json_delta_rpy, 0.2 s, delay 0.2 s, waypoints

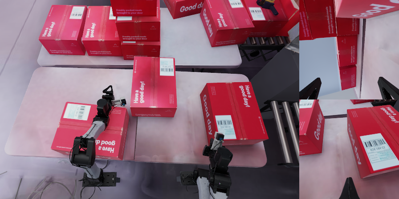R 182 -346 287, 82 -16 -55, -20 -98 -1, 0. L 533 242 195, 96 -12 -25, -24 3 -97, 94. Camera -17 0 1248, 42 -1 -91, -1 -100 1

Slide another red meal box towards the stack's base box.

{"right": {"position": {"x": -1.0, "y": 0.9, "z": -0.3}, "rotation": {"roll": 0.0, "pitch": 0.1, "yaw": -0.1}}, "left": {"position": {"x": -16.0, "y": -1.8, "z": -8.0}, "rotation": {"roll": 0.6, "pitch": 2.1, "yaw": -0.1}}}
